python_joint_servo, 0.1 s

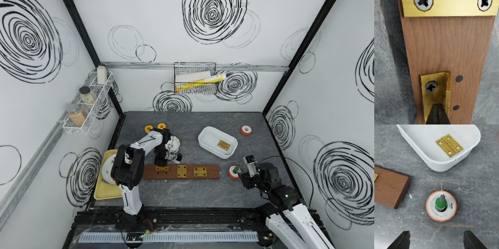R joints 19 29 30 -46 0 0, 195 -236 141, 67 24 -71, 33 -94 0, 59. L joints -19 108 76 -71 5 72, 266 198 54, -24 -1 -97, -97 0 24, 0. Camera -122 74 900, 64 -2 -77, 0 -100 2
right.servo_j([0.332, 0.502, 0.527, -0.807, 0.000, 0.001])
right.gripper.move(0.059)
left.servo_j([-0.326, 1.893, 1.330, -1.245, 0.086, 1.256])
left.gripper.move(0.000)

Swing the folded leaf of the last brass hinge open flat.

right.gripper.move(0.058)
left.servo_j([-0.386, 1.692, 1.130, -1.033, 0.002, 1.186])
